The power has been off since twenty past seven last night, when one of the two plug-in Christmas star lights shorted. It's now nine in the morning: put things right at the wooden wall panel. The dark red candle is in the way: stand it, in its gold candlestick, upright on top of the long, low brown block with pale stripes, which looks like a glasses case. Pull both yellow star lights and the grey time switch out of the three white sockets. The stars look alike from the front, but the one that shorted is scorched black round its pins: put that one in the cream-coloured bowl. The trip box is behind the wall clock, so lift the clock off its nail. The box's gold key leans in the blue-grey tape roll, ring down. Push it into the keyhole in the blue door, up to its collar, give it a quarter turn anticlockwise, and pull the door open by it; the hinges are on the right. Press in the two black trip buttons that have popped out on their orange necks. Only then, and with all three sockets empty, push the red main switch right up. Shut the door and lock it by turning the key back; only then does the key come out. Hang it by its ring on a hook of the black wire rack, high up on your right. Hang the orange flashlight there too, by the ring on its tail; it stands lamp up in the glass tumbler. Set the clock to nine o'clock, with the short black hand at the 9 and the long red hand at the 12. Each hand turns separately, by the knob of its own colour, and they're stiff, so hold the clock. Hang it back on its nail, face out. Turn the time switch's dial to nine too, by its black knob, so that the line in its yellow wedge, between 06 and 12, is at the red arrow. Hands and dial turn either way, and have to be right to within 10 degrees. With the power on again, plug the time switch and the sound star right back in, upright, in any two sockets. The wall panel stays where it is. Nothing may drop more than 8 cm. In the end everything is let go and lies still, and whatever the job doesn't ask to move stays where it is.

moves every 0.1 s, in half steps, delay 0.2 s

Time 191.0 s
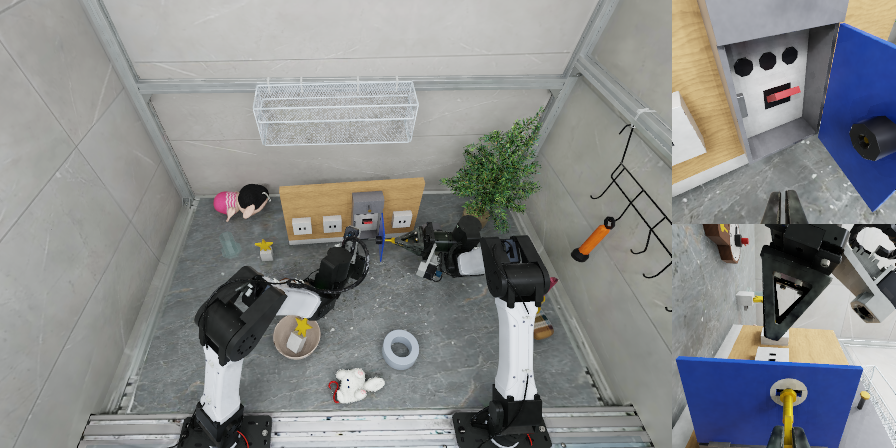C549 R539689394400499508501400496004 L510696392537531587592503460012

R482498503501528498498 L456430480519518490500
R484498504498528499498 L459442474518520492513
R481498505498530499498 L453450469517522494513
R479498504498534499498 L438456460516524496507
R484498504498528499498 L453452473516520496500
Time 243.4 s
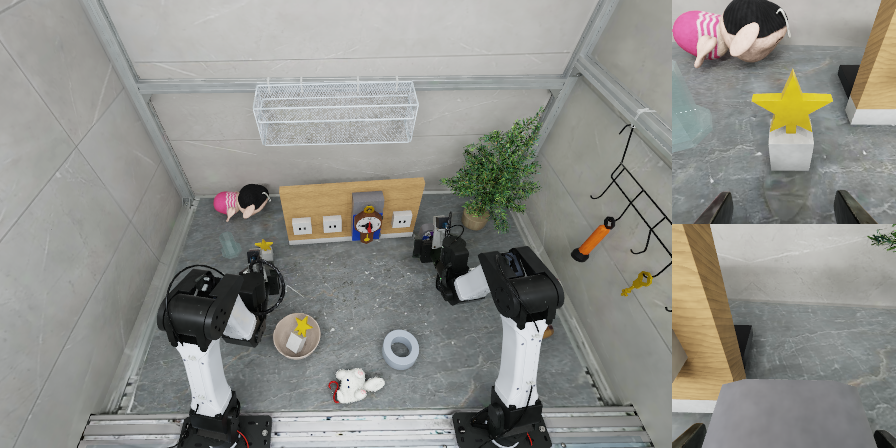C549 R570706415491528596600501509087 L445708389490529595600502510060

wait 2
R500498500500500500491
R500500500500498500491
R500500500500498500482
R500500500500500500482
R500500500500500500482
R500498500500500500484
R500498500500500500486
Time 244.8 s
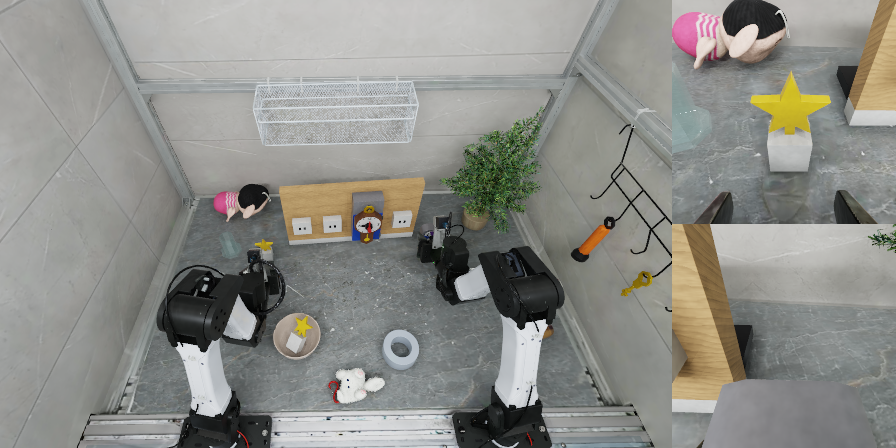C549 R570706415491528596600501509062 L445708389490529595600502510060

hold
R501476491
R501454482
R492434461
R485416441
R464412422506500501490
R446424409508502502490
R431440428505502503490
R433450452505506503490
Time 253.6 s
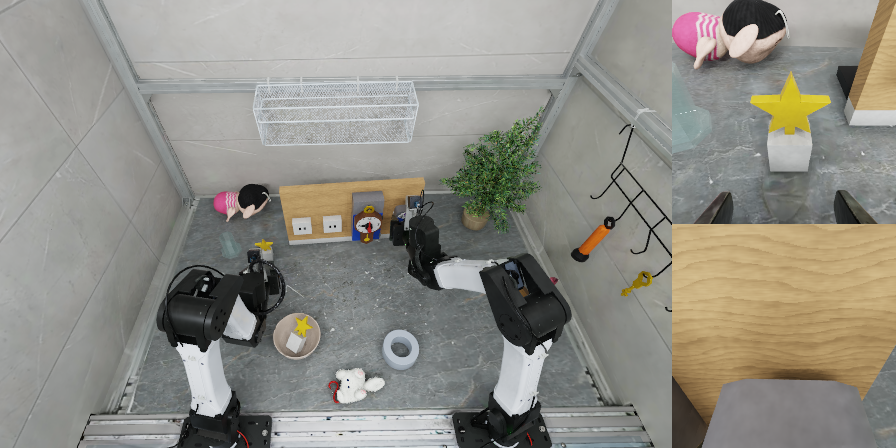C549 R548686415492527596600501508067 L445708389490529595600502510060

R501506498
R502506497
R502506497
R503502479 L502508520
R504498461 L502516540498500499500
R505492438 L502524561
R506476425 L500536569
R504466429 L496542563
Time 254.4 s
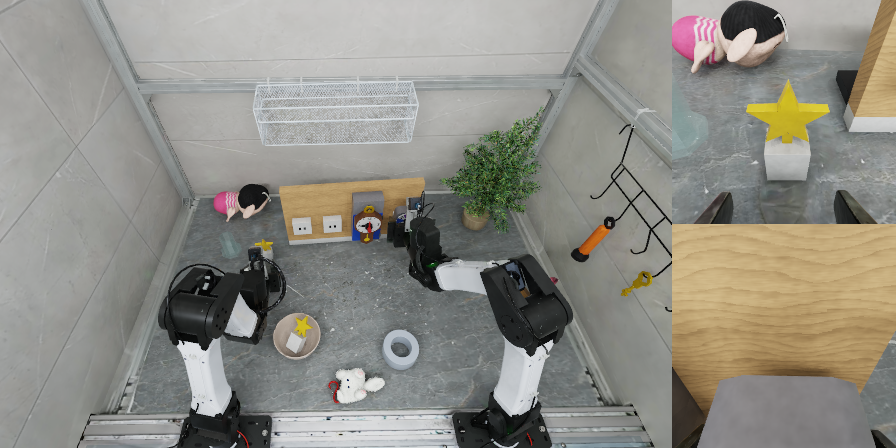C549 R550687412492528596600501508079 L446708394491527596600502509060

R502470432 L492544558
R504486454 L490532538
R504500470 L491524520
R503508483 L493518508
R502510485494502499500 L493516505
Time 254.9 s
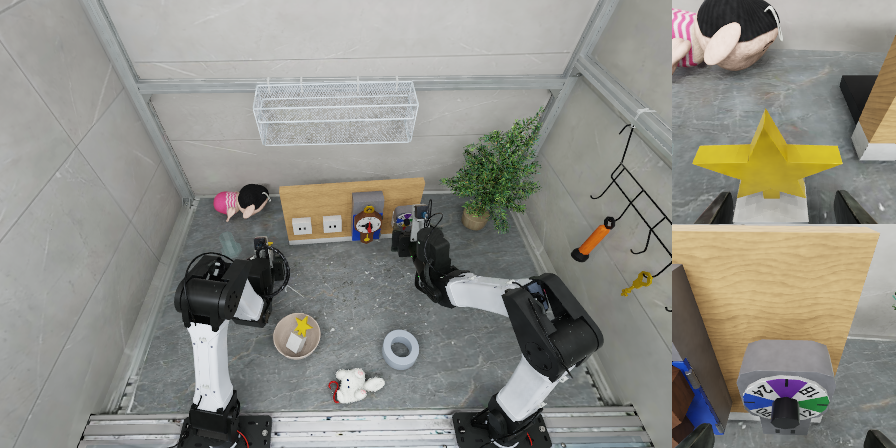C549 R550681402491525596600501509079 L446713403491528595600501509060

R502510485 L493516505
R502510485 L493516505
R501508487 L494512506
R501504491 L497506505
R500502496
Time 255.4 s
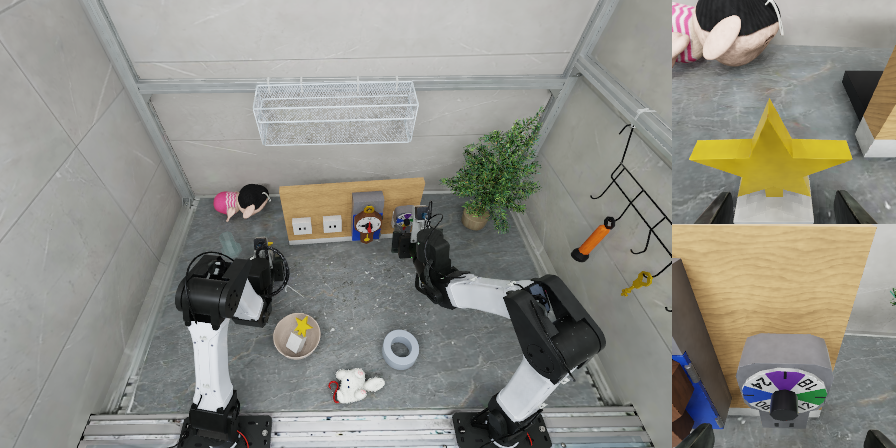C549 R550682401491527596600501509079 L446714403491530595600502509060

hold
hold
hold
hold
L500500500500500500491
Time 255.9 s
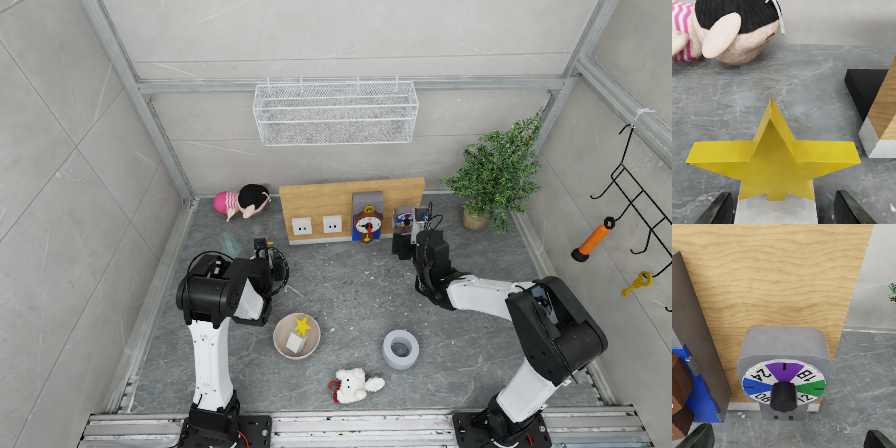C549 R550682400492528596600501508079 L446714404491530595600502509060

L500500500500500500491
L500500500500500500482
L500500500500500500482
L500500500500500500482
L500500500500500500483
L500500500500500500485
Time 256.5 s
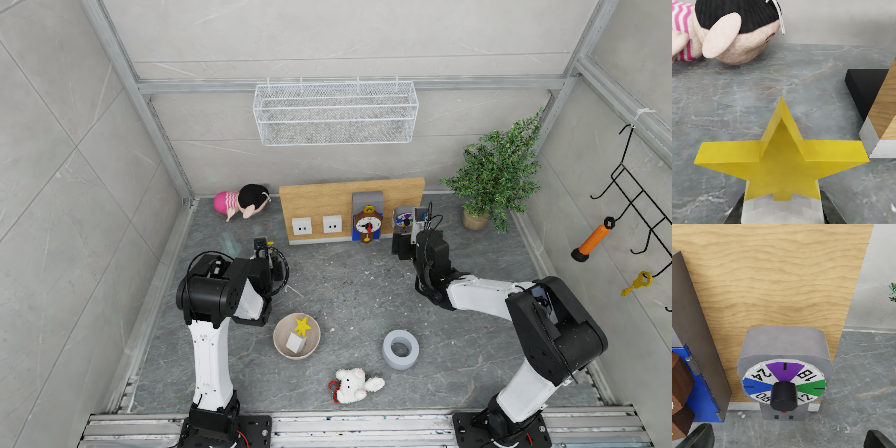C549 R550682400492528596600501508079 L446714404491529595600502509034

L500500500500500500491
L500500500500500500491
L500500500500500500491
hold
hold
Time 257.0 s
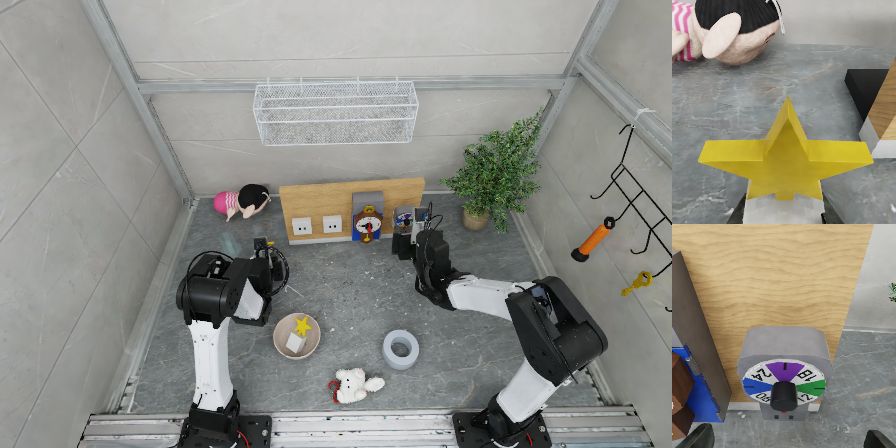C549 R550682400492528596600501508079 L446714404491530595600502509034

hold
L502474489
L503448479
L525428468
L547412462
L590418459502500497490
L620438451
L622452452496494495490
L606454459498490496490
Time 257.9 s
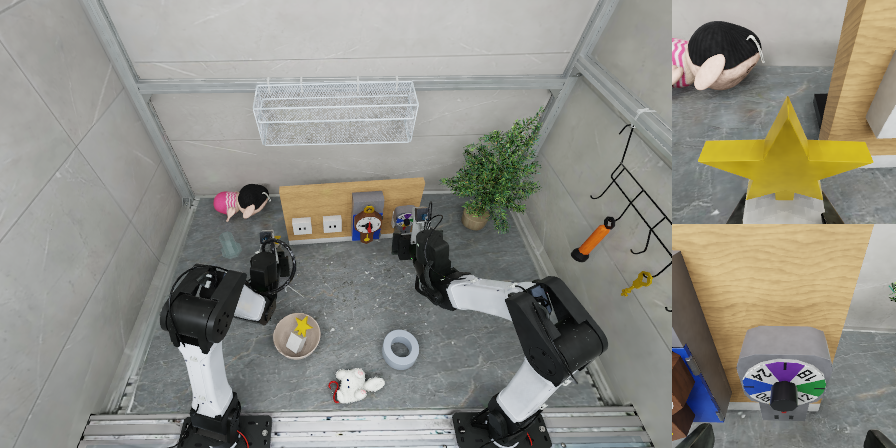C549 R550682400492528596600501508079 L459701398496529596600503504034

L560454493502484497490
L522458517505484496490
L493466535506484494490
L482480543503486495490
L485492530502490497490
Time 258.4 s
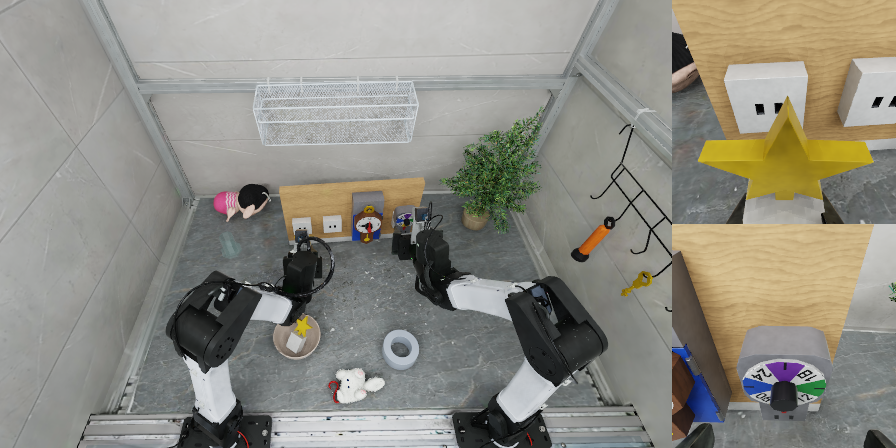C549 R550682400492528596600501508080 L477695397496530595600503503034

L489496515499494497490
L496494502
L497490501503496495490
L498486503505496496490
L498484503506496494490
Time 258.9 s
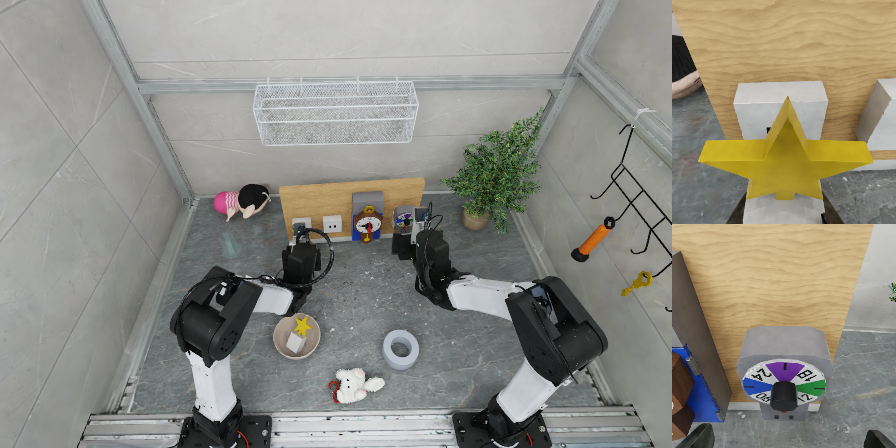C549 R550682400492528596600501508080 L475696400493532595600504506034

L498484503505496496490
L498486503505496496490
L499486502
L500490500
L500492500
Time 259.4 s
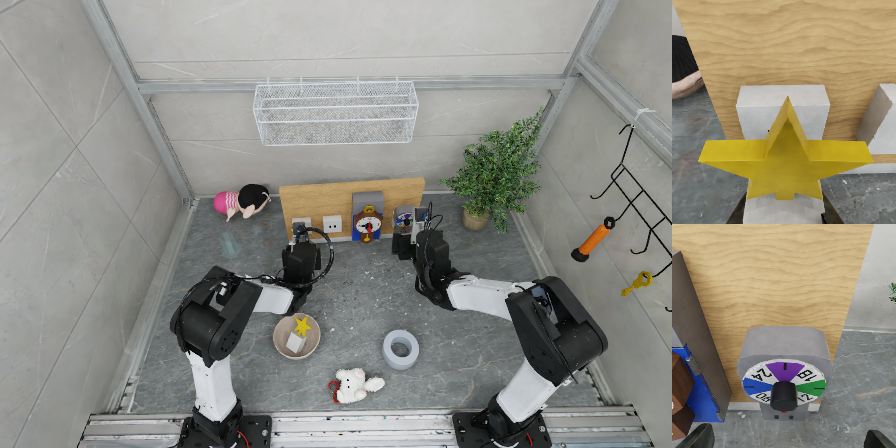C549 R550682400492528596600501508080 L475695400492531595600502508034

L500492500
L502492501
L502492501
L502494501
L500494500
L500494500
L500496500
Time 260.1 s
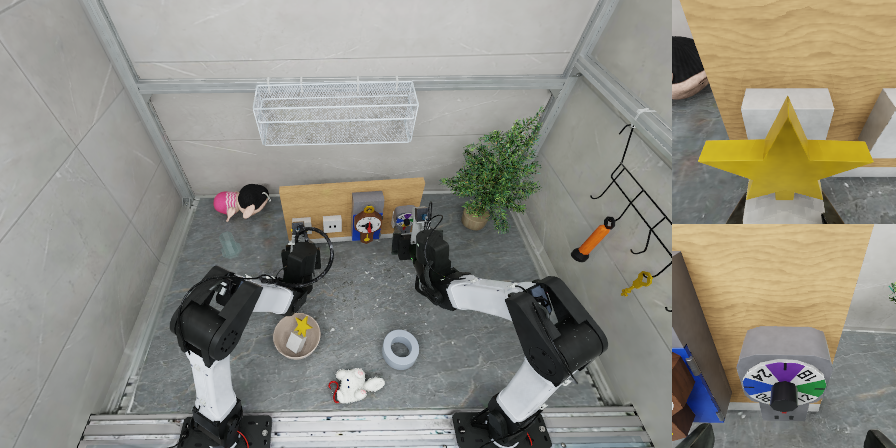C549 R550682400492527596600501508080 L474695400491530595600502509034

L500496500
hold
hold
hold
hold
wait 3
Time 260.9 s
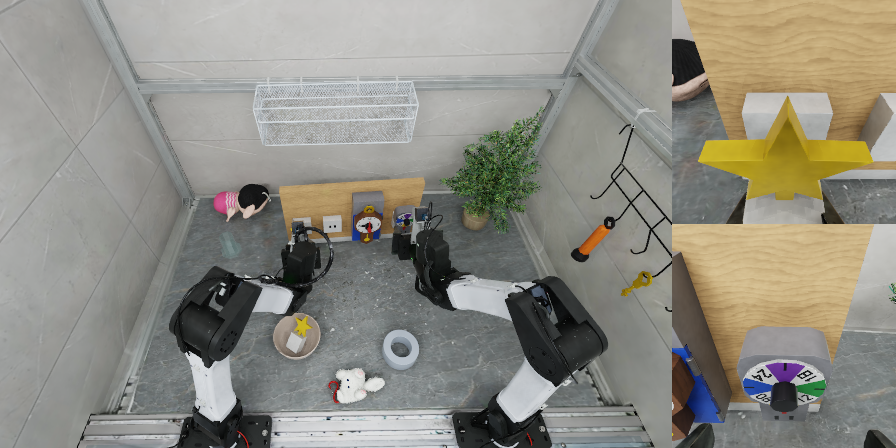C549 R550682400492527596600501508080 L474694400491530595600501509034

L502500504
L503498506
L503498506
L502502504
L502508501
L500510500
L500510500
L502510501
L502508501
L500508500
L501510498
